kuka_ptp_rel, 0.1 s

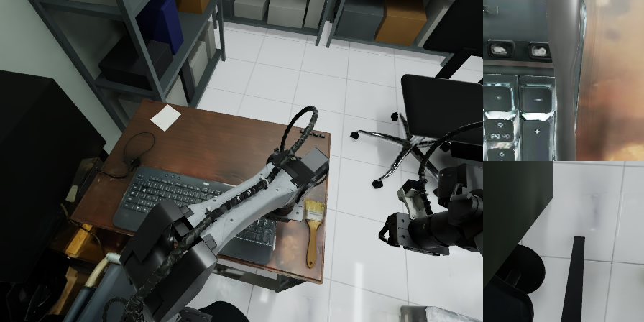R joints -5 92 76 -70 -6 -8, 299 -238 129, 8 10 -99, 6 -99 -10, 49. L joints -34 110 86 -65 0 -40, 301 25 78, 2 -2 -100, 9 -100 2, 6. Camera 88 64 705, 48 13 -87, 26 -97 0

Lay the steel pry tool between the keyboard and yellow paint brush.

R: GRIP(50.3)
L: PTP_REL {A1 -1.43, A2 2.20, A3 2.55, A4 -0.35, A5 0.12, A6 -0.42}
L: GRIP(0.0)
